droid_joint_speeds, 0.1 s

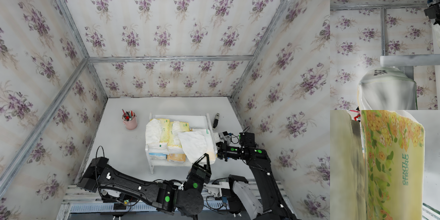R joints -11 45 36 -58 -65 26, 166 -179 195, 34 86 -38, -14 -36 -92, 22. L joints -106 85 66 16 -73 89, 55 -94 354, 85 -53 -1, 1 3 -100, 37. Camera -131 69 876, 64 -2 -77, -2 -100 1

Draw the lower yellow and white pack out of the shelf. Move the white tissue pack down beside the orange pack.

[-0.78, 0.52, 0.63, -0.90, 0.07, -0.85, 1.00, -0.17, 0.01, 0.34, -0.32, -0.12, -0.10, 1.00]
